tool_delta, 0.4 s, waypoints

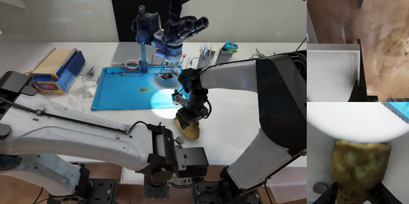R 144 520 332, 0 100 -2, 85 1 52, 63. L 0 503 103, -4 100 -1, -3 -1 -100, 1. Camera 549, -1 75 66, 100 1 0

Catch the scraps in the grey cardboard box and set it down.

R500500500499500500499 L526536519501504497499
